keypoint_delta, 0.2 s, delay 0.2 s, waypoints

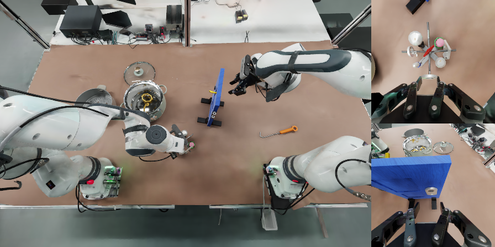R 250 717 478, -53 84 10, 20 1 98, 58. L -94 846 155, 5 100 4, 56 0 -83, 44. Camera 935, -1 94 35, 100 1 0

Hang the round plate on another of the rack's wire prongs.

R501500500500500505498499497 L511512505479499531524499465
